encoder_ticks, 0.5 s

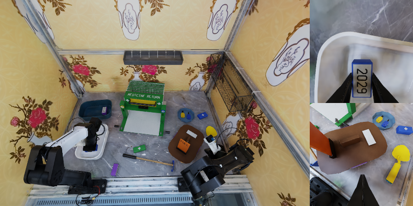R joints -67 62 41 -76 -41 -101, 149 -375 121, 57 34 -75, 52 -86 1, 0. L joints -7 82 46 -57 -19 -103, 210 334 54, -2 33 -94, 99 10 2, 39. Camera -130 -64 895, 64 -2 -77, -2 -100 1
1281,2757,2514,1184,1582,895,0,1970,2985,2568,1404,1826,870,39

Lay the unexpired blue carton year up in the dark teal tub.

1281,2757,2514,1184,1582,895,0,2008,3024,2785,1304,1823,1076,36
